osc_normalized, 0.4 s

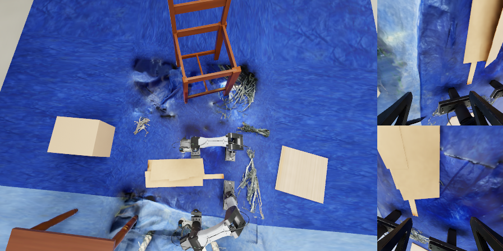R 284 -117 161, -6 25 -97, 14 -96 -25, 91. L 245 320 193, 0 -26 -97, 8 -96 26, 92. Camera 331 -47 1403, 2 -21 -98, -100 -9 0

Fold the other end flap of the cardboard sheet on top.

[0.000, -0.003, 0.003, 0.009, 0.002, 0.008, -1.00, 0.000, 0.000, 0.000, 0.000, 0.000, 0.000, -1.00]
